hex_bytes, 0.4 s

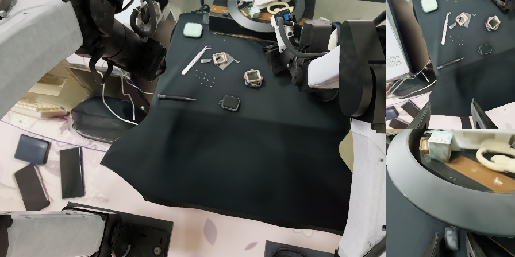R 162 661 478, -32 57 75, 92 2 38, 31. L -126 449 304, 19 93 31, 86 -1 -51, 49. Camera 681, -8 94 34, 100 9 0

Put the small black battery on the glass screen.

7E6806814800800800A9580080080080080080076A
